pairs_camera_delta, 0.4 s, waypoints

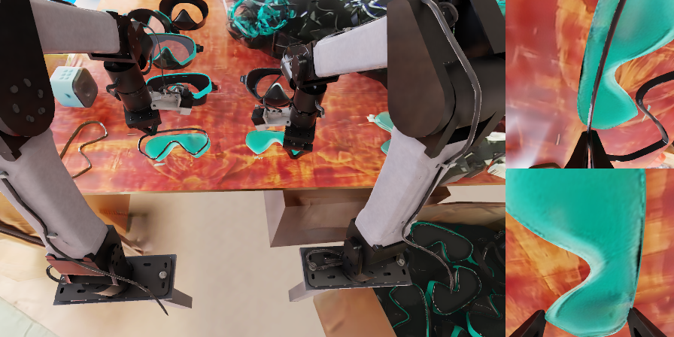R 108 -66 668, -3 50 86, 18 -85 50, 77. L -246 -92 634, -4 52 86, 33 81 -48, 4. Camera 555, 3 -51 -86

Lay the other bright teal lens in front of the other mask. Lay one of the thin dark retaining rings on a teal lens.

R: position x=+1 y=+4 z=+0 rotation rx=-0.4 ry=+0.1 rz=-0.4 grip=-11 | L: position x=+2 y=+1 z=+7 rotation rx=+0.3 ry=+0.3 rz=+0.5 grip=-4
